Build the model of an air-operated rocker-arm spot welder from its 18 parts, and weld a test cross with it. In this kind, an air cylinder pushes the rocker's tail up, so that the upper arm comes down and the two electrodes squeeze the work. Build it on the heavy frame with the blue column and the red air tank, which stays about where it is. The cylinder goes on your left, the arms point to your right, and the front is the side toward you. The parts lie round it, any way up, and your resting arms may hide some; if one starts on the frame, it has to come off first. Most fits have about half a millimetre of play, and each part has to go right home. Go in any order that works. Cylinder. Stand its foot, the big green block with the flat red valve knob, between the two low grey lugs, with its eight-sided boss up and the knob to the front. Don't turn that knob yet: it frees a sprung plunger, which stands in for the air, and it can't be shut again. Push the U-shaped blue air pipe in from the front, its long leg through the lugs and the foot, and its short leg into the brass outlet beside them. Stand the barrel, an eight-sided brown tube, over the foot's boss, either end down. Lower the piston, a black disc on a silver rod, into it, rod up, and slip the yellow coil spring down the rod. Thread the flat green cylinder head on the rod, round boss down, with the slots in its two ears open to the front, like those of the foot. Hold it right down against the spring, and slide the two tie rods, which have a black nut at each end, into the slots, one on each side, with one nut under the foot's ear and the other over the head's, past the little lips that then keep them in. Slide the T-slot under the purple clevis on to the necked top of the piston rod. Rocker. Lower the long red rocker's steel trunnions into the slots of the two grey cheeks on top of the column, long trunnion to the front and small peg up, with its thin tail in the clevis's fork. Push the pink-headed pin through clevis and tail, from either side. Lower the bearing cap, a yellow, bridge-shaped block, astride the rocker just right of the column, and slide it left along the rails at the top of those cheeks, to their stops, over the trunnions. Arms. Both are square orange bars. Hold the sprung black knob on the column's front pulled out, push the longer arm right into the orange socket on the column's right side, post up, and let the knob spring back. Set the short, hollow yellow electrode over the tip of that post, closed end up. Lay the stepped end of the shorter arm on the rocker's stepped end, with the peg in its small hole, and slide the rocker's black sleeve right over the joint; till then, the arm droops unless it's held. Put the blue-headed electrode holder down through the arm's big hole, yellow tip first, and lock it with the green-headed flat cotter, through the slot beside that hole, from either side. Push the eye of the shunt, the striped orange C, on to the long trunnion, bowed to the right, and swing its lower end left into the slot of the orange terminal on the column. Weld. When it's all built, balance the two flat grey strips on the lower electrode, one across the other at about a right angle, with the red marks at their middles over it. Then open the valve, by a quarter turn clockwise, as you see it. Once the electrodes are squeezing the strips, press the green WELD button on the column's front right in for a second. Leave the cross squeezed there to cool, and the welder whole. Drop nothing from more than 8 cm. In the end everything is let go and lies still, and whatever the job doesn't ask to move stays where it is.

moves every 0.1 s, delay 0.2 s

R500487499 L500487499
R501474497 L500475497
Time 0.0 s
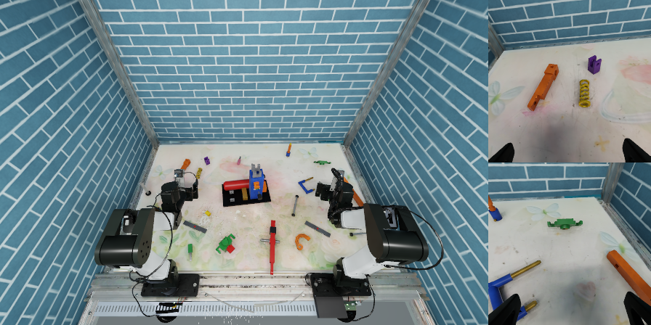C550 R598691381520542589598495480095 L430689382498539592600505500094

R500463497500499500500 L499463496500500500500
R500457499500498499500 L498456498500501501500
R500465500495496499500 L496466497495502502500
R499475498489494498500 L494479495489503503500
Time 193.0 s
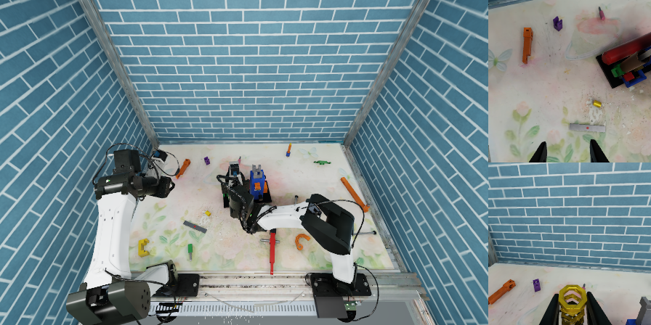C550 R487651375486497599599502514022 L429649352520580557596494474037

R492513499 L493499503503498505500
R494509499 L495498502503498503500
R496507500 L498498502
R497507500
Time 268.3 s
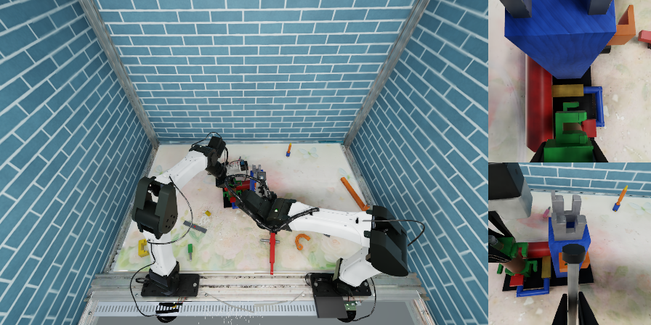C550 R512666352497549587600497505007 L487680374550586508513501401036

R483474494520502516494 L499505500
R476481501517501516494 L499505499
R469493510514499513494 L499505499
R464503516511497510494 L499505499
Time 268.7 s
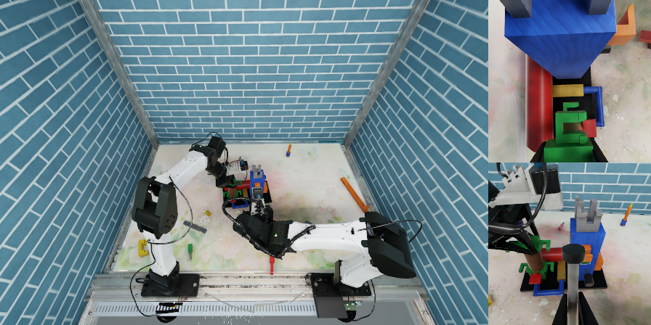C550 R508665347491533594600502509007 L487680374550586508513501401036

R470501518509497509494 L498505500
R473499521509498510494 L499505500
R475500524510498510494 L499505499
R478505525510499509494 L499505499
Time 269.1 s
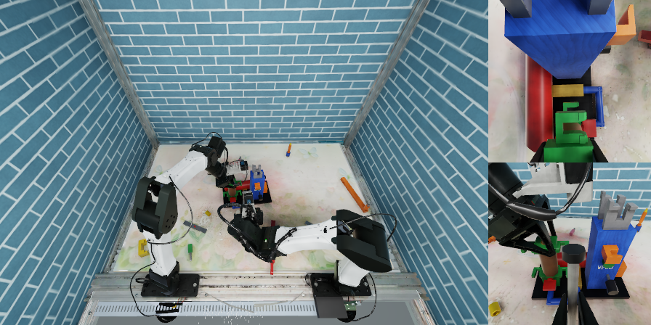C550 R498672349486525596599503513007 L487680374550586508513501401036

R480505524510499508494 L499505499
R485499520510499509494 L499505499
R487495519509499509494 L499505499
R490493517509499510494 L499505499
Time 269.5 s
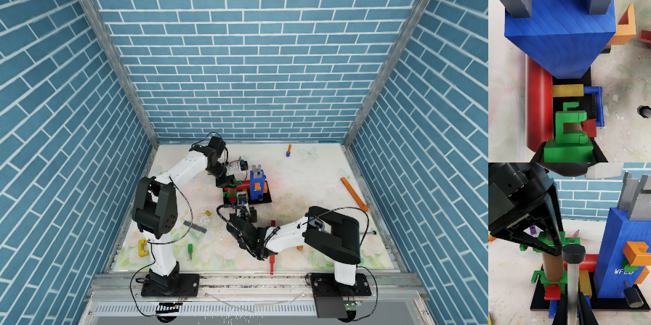C550 R494680355487520597599500514007 L487680374550586508513501401036

R491493515508499509494 L499505500
R492492514508499509494 L499505500
R494491512507499508494 L499505500
R494490512507499508494 L499505499
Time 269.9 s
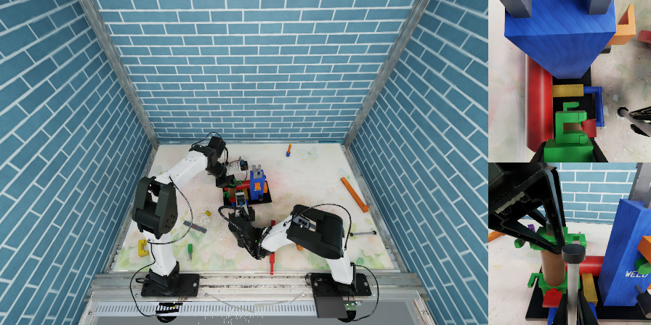C550 R493685359486515598599499514007 L487680374550586508513501401036

R495490511507500508494 L499505499
R496491511507500508494 L499505499
R496491510507499508494 L499505500
R496489511507499509494 L499505500
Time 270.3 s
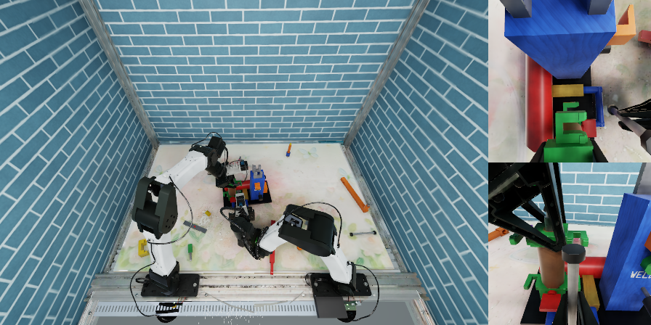C550 R493687360486512598599498514007 L487680374550586508513501401036

R496488511507499509494 L499505500
R496490511507498508494 L499505500
R495491511507498508494 L499505499
R495490512506499508494 L499505499
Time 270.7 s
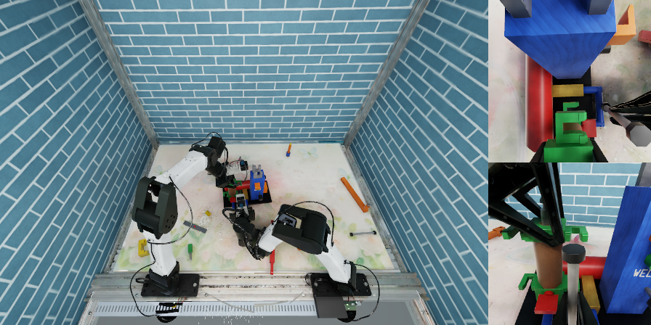C550 R493690362486509599599498514007 L487680374550586508513501401036

R495489513505499508494 L499505499
R495486514504500508494 L499505499
R496487514504500508494 L498505500
R496489514503500507494 L498505500
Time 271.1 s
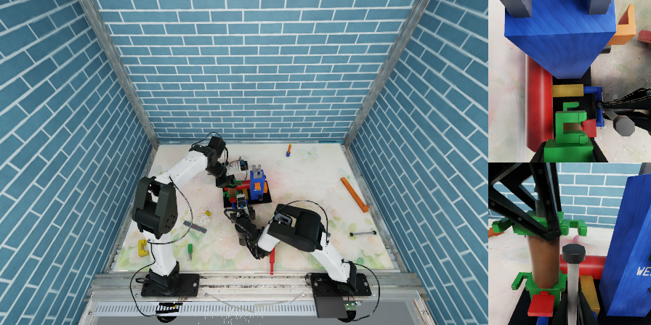C550 R494692364487507599599497514007 L487680374550586508513501401036

R496490512503500507494 L499505499
R495489510503500507494 L499505499
R494488508503499507494 L499505499
R494488507503499507494 L499505499
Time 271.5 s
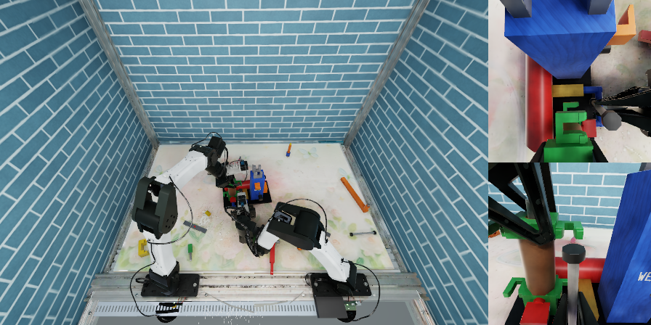C550 R495692366488507599599497512007 L487680374550586508513501401036

R495488506503499507494 L499505499
R495488506503499507494 L499505499
R496489505503499506494 L499505499
R497492503502499505494 L499505499
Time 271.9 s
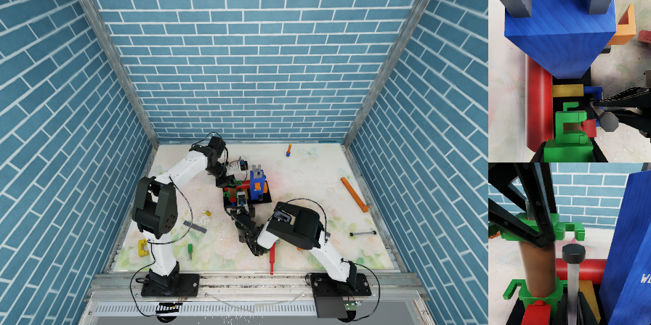C550 R494692367488506599599498513007 L487680374550586508513501401036

R498495501502500503494 L499505499
R499498500 L499505499
L499505499
L499505500
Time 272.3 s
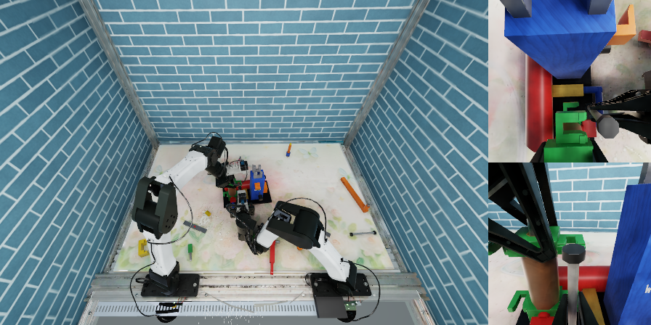C550 R493690368487503599599503513007 L487680374550586508513501401036

L499505500
L499505499
L499505499
R500500502 L499505500
R500499504501501500494 L499505500
R499498505502501500494 L499505500
R499498506 L499505499
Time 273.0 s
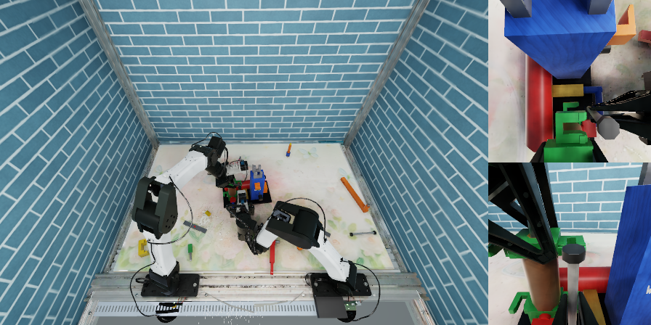C550 R493689368487502599599503513007 L487680374550586508513501401036

R500499505 L499505499
R501499503 L499505500
R501499502 L499505500
L499505499
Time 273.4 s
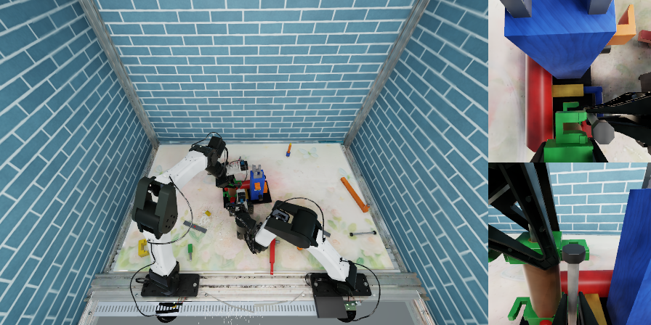C550 R492689370488501599599503512007 L487680374550586508513501401036

L499505499
L499505499
L499505500
L499505500
L499505499
R500501501 L499505499
R499501502 L499505499
R499501504 L498505500
R498500504 L499505500
R498500504 L499505500
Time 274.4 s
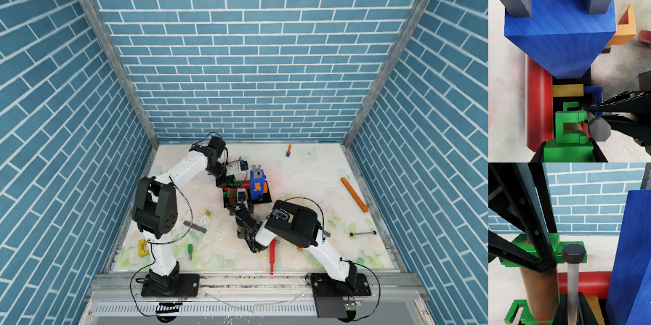C550 R493689370488501599599503512007 L487680374550586508513501401036

R498500504 L499505499
R498501504 L499505499
R498502504 L499505499
R498502504 L499505499
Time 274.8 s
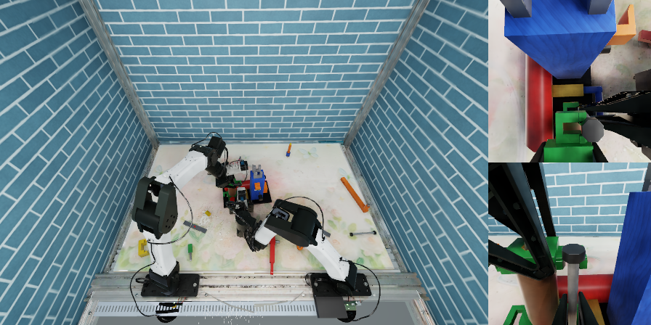C550 R493688372488500599599504512007 L487680374550586508513501401036

R498502504 L499505500
R499501504 L499505499
R499502503 L499505499
R498502503 L499505500
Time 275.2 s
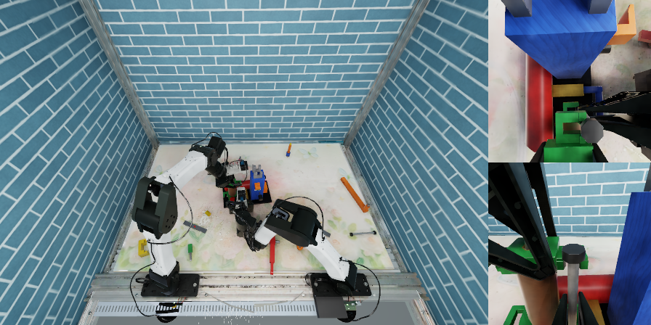C550 R492688372488500599599503512007 L487680374550586508513501401036

R499502503 L499505500
R499502503 L499505500
R499501503 L499505499
R499501502501499500494 L499505499
R499501500501498500494 L499505499
R499501502 L499505500
R499501504 L499505500
R499501505 L499505500
R498501506 L499505500
R498501509 L499505500
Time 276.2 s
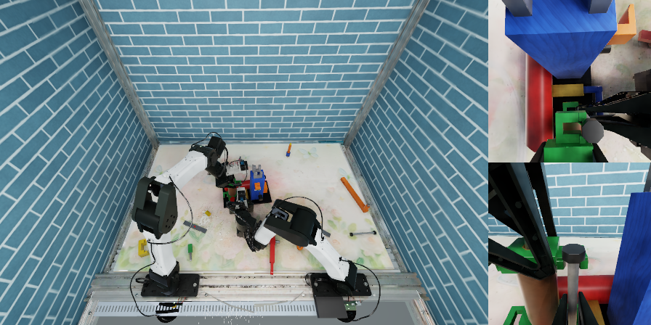C550 R492688372488499599599503512007 L487680374550586508513501401036

R497501512 L499505500
R500500500500500500494 L499505500
R500500500 L499505500
R501500499 L498505499
L498505499
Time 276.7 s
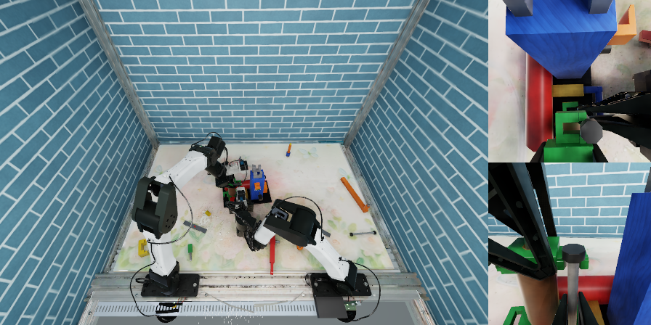C550 R492688372489499599599502511007 L487680375550586508513501401036

R500501500502498500494 L498505499
R500503501503496501494 L499505499
R498502502503498501494 L499505499
R495502503502499501494 L499505499
R500500500500500500494 L498505499
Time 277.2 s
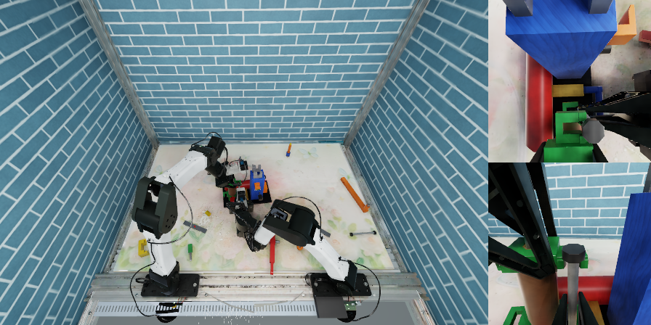C550 R492688372488497599599503512007 L487680375550586508513501401036

L498505499
R500500499 L498505499
L499505499
R501501501500497500494 L499505499
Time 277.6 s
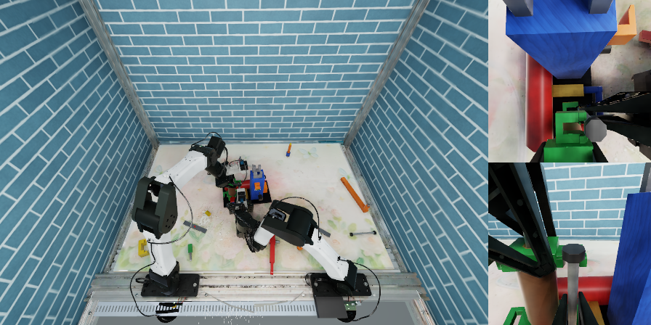C550 R492689372489496599599503511007 L487680375550586508513501401036

R501502503500495500494 L499505499
R499502504500497500494 L498505499
R496502505500499500494 L498505499
R497500508498500499494 L499505499
R497499510496500499494 L499505499
R500500500500500500494 L499505499
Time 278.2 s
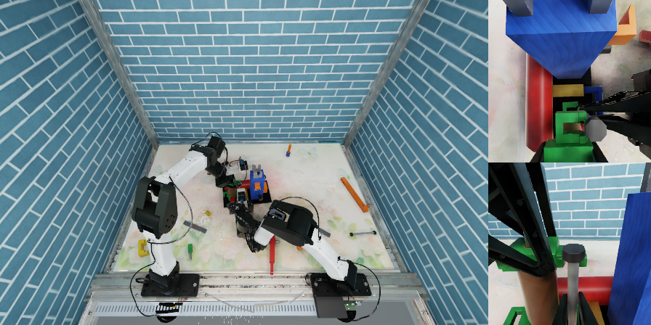C550 R492689372489496599599503511007 L487680375550586508514501401036

R500500500 L499505498
R501499494 L498505498
R502500495 L498505498
R502500495 L498505498
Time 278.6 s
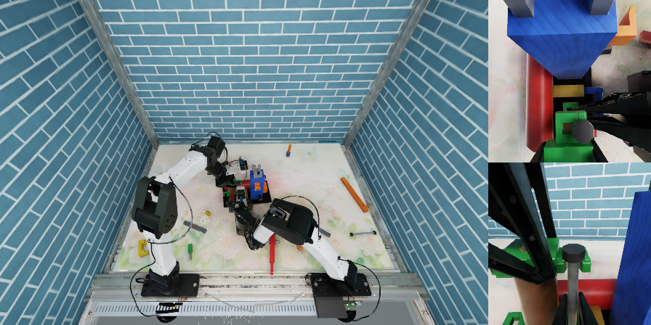C550 R492689374489497599599503512007 L487680375550586508514502401036

R502500495 L498505498
R503499497499499501494 L498505498
R504499498498497501494 L498505498
R504499499498497501494 L498505498
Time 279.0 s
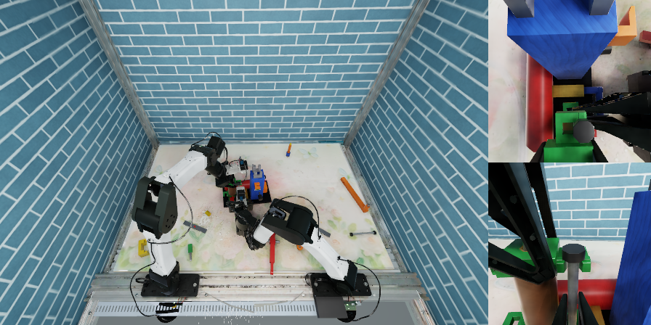C550 R492689374488496599599503512007 L487680375550586508514502401036

R502498500 L498505498
R502498501 L498505498
R502498502 L498505498
R502498503 L498505498
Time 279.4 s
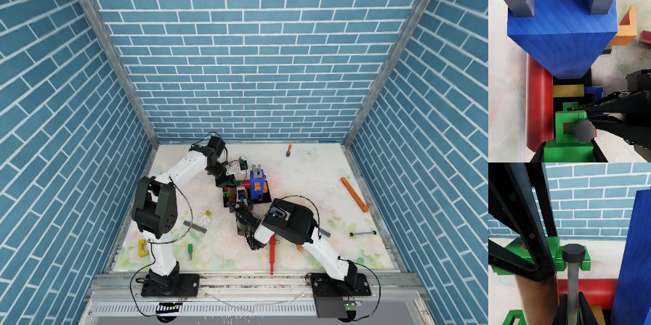C550 R492689374486496599599503514007 L487680375550586508514502401036

R502498504 L498505498
R502498505 L498505498
R502498505 L498505498
R501498505 L498505498
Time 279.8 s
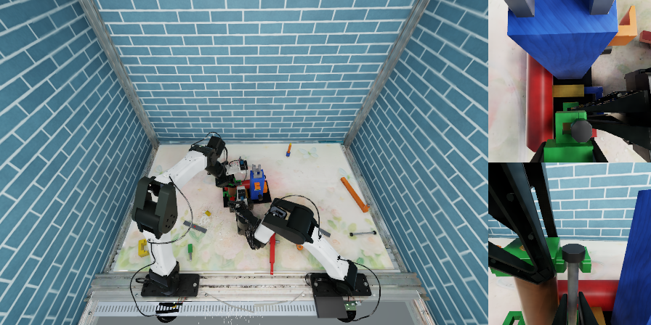C550 R492689374486496599599503515007 L487680375550586508514502401036

R501498506 L498505498
R501498506 L498505498
R501498506 L498505498
R502498506 L498505498
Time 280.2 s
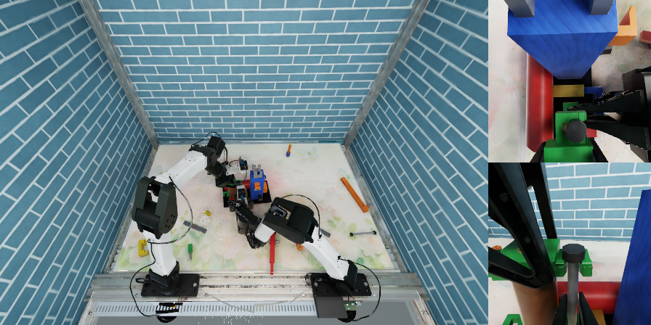C550 R492689375485497599599503515007 L487680375550586508514502401036

R502497505 L498505498
R501497505 L498505498
R501497505 L498505498
R501497507 L498505498
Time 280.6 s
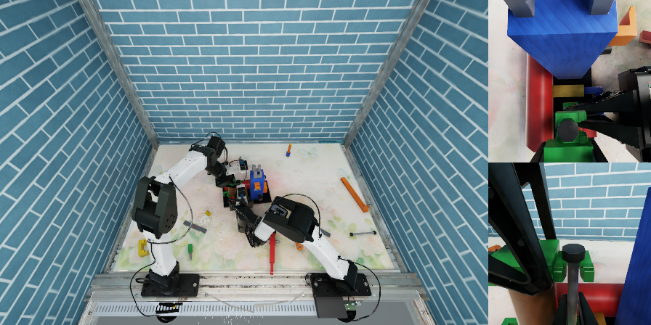C550 R492689377485497599599503516007 L487680375550586508514502401036

R501497508 L498505498
R500500500500500500494 L498505498
L498505498
L498505498
L498505498
R500500501500500500514 L498505498
R500500501500500500507 L498505498
L498505498
L499505498
R498501498 L499505498
R498501498 L499505498
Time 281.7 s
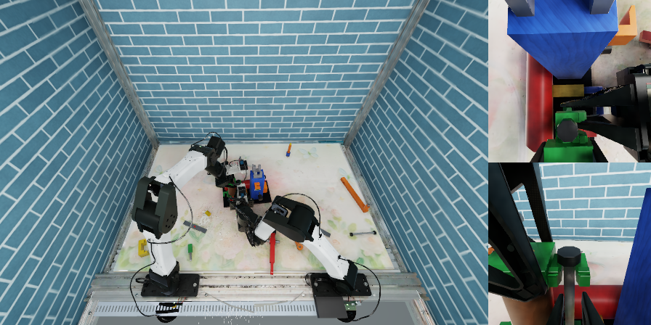C550 R492689377485497599599503515014 L487680375550586508514502401036

R499501498 L499505498
L499505498
L499505498
L499505498
L499505498
L499505498
L499505498
L499505498
L499505498
R500500496 L499505498
R500500493 L499505498
R501501491 L499505498
R502500489 L499505498
R502499489 L499505498
R503498489 L499505498
R504496486501501501518 L499505498
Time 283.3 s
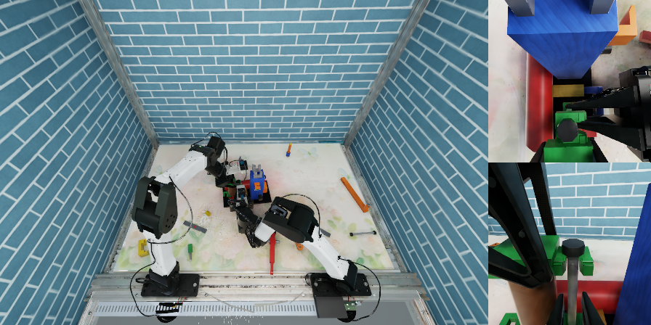C550 R492690376484498599599502516014 L487680375550586508514501401036

R505496484501502501518 L499505498
R505495483501502502510 L499505498
R501493485 L499505498
R503492489501501502508 L499505498
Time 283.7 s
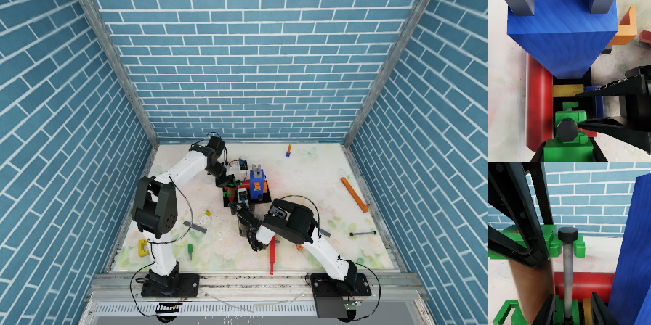C550 R493692372484498599599501516031 L487680375550586508514501401036

R506492491501502502508 L499505498
R506491490 L499505498
R504490489501502502500 L499505498
R504489489501502502500 L499505498
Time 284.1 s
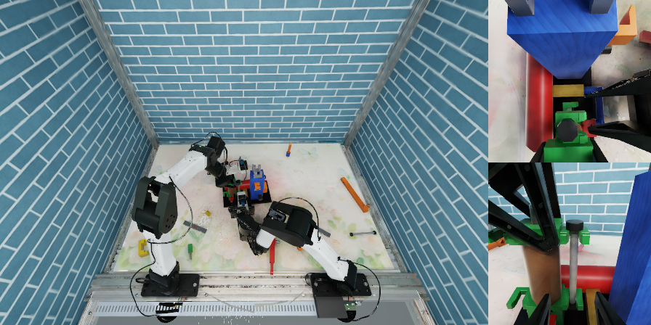C550 R493692369483499598598501517039 L487680375550586508514501401036

R504488492501502503500 L499505498
R504487496501503503500 L499505498
R503485498502503503500 L499505498
R503485498502502503500 L499505498
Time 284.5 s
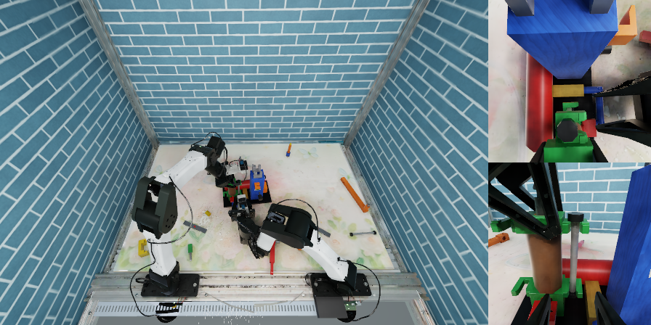C550 R493694366482499598598500518039 L487680375550586508514501401036

R502485498502502503500 L499505498
R502486498501502503500 L499505498
R502487498501502503500 L499505498
R501490499 L499505498
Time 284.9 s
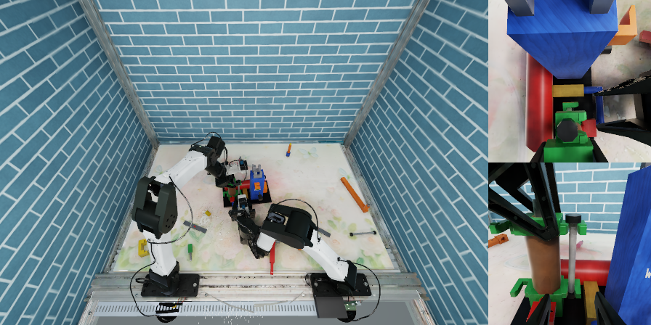C550 R493693366483499599599501517039 L487680375550586508514501401036

R501496499 L499505498
L499505498
R500502500 L499505498
L499505498
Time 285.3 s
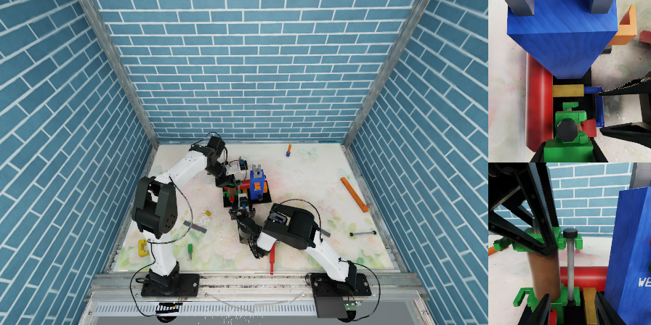C550 R494689366485497599599503515039 L487680375550586508514501401036

L499505498
R500501500498499498494 L499505498
R500501499497498497494 L499505498
R503496498495498497500 L499505498
R504491497495499498500 L499505498
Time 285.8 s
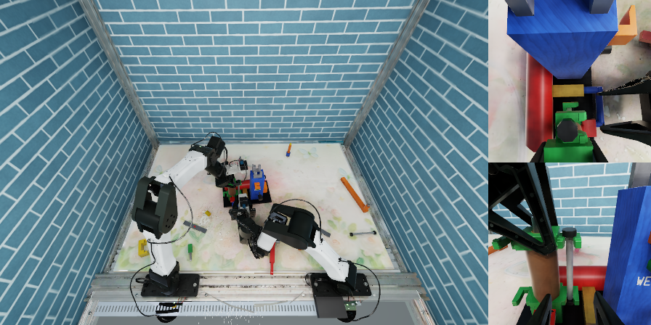C550 R494689366485498599599503515035 L487680375550586508514501401036

R506488496495498498500 L499505498
R507489495495498498500 L499505498
R509492494494498497500 L499505498
R508493493494498496500 L499505498
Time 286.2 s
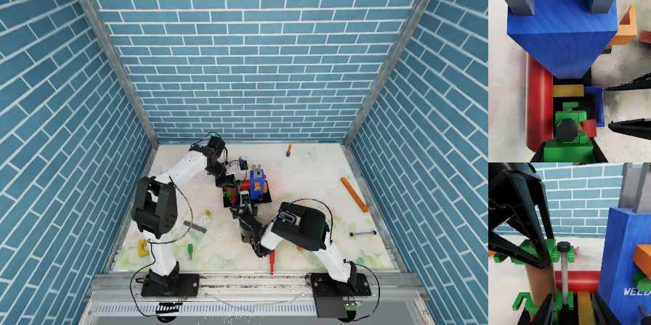C550 R496684365485501599599503515033 L487680375550586508514501401036

R510494492493498496500 L499505498
R513495491493498496500 L499505498
R518496489492498495500 L499505498
R521497487491498495500 L499505498
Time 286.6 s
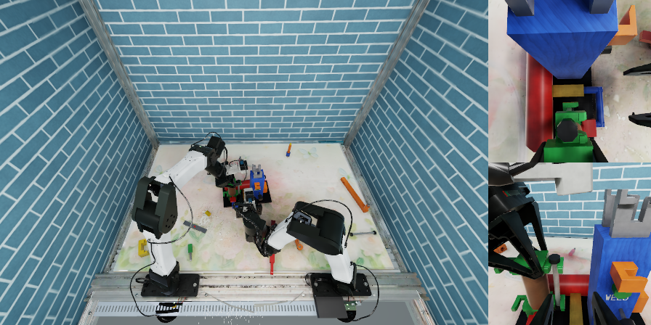C550 R501677362485505599599502515033 L487680375550586508514501401036

R525499484489497494500 L499505498
R529501481488496494500 L499505498
R535509489487498493500 L499505498
R539516498486500492500 L499505498
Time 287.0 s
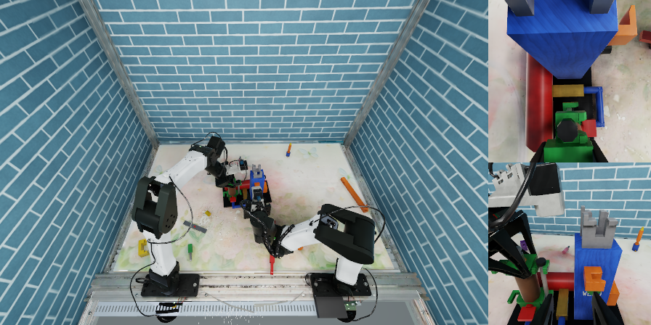C550 R509670358483512598599502517033 L487680375550586508514501401036

R528521504488501492500 L499505498
R527527514487504492500 L499505498
R525529522487505493500 L499505498
R527527526487506494500 L499505498
